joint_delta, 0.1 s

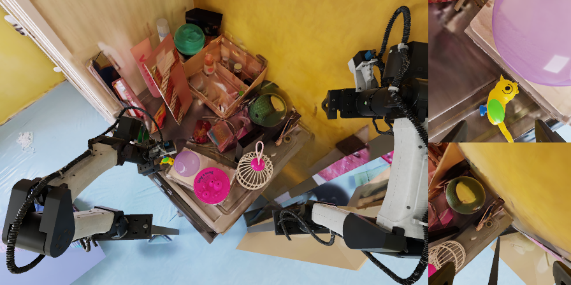R joints -12 76 98 -84 -7 -12, 272 -346 314, 49 3 -87, 4 -100 -1, 94. L joints -14 81 37 -34 25 59, 220 180 35, 9 -46 -88, -97 -23 2, 63. Camera -35 -1 849, 36 -1 -93, -3 -100 0

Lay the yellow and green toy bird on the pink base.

L491519491540498489499
